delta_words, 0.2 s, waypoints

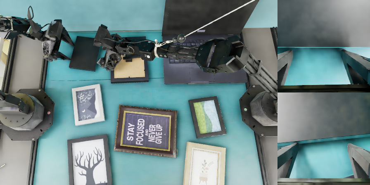R -167 816 416, -71 68 18, 24 0 97, 65. L -303 816 436, 60 80 -8, -14 0 -99, 65. Camera 830, 0 96 29, 100 0 0

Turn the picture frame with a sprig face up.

R left 6 up 9 near 3 tipnear 2 tipleft 2 L right 10 up 4 near 2 tipaway 0
